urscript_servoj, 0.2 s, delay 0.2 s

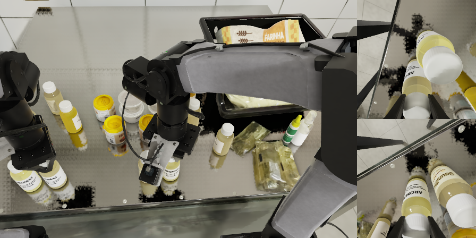R joints 45 94 69 -65 1 -107, 199 -29 93, -1 -2 -100, 46 89 -3, 29. L joints 2 75 51 -65 1 -111, 200 242 92, 0 0 -100, 92 40 0, 29. Camera -98 16 580, 63 -12 -77, -11 -99 6
servoj([0.7839, 1.6467, 1.1999, -1.1365, 0.0241, -1.8730]) # right
rq_move(175) # right
servoj([0.0391, 1.3094, 0.8853, -1.1425, 0.0150, -1.9391]) # left
rq_move(175) # left

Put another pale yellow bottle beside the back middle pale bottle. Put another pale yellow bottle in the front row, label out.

servoj([0.7839, 1.6393, 1.1999, -1.1365, 0.0226, -1.8731]) # right
rq_move(207) # right
servoj([0.0405, 1.3076, 0.8853, -1.1425, 0.0150, -1.9391]) # left
rq_move(206) # left
